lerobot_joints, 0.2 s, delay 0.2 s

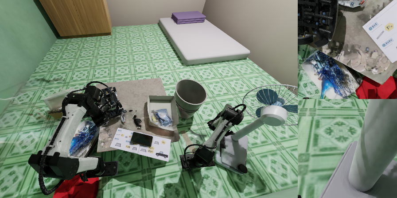R joints -45 145 53 57 46 20, 227 -710 -75, -11 -91 -40, -99 8 10, 93. L joints -10 78 84 -84 -1 50, 247 272 235, 20 -2 -98, -85 -51 -17, 93. Camera -117 8 849, 62 -4 -79, -8 -100 -1
{"right_j1.pos": -45.0, "right_j2.pos": 144.9, "right_j3.pos": 52.9, "right_j4.pos": 56.9, "right_j5.pos": 46.2, "right_j6.pos": 20.3, "right_grip.pos": 99, "left_j1.pos": -9.6, "left_j2.pos": 77.8, "left_j3.pos": 83.7, "left_j4.pos": -84.3, "left_j5.pos": -0.9, "left_j6.pos": 50.3, "left_grip.pos": 99}

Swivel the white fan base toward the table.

{"right_j1.pos": -44.2, "right_j2.pos": 151.5, "right_j3.pos": 61.9, "right_j4.pos": 55.2, "right_j5.pos": 63.3, "right_j6.pos": 30.2, "right_grip.pos": 99, "left_j1.pos": -9.6, "left_j2.pos": 77.8, "left_j3.pos": 83.7, "left_j4.pos": -84.3, "left_j5.pos": -0.9, "left_j6.pos": 50.3, "left_grip.pos": 100}
